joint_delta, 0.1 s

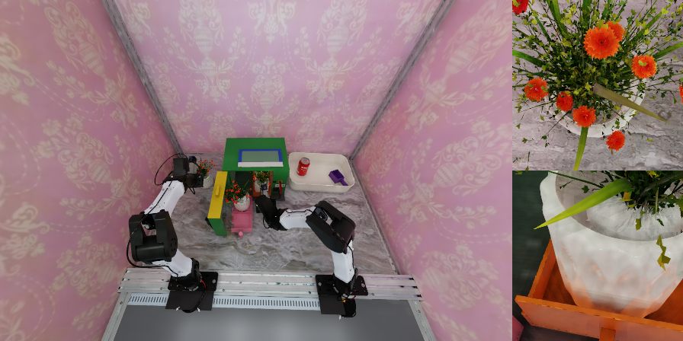R joints 51 116 59 21 32 21, 383 18 58, 84 19 -51, 22 -98 0, 19. L joints 9 92 68 -25 5 6, 431 356 149, 64 0 -77, 1 -100 0, 49. Camera -100 40 889, 63 2 -78, 2 -100 0

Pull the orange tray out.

R555448432491541536481 L500500500500500500501
